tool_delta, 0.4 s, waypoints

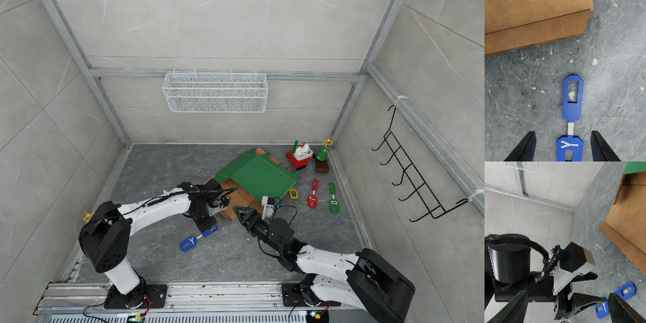R 2 710 359, -75 12 65, 24 96 11, 74. L -129 810 361, 6 100 7, 58 3 -82, 53. Camera 876, 2 76 65, 100 -2 0

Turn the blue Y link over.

R468475503509506518501 L490504499497494502499
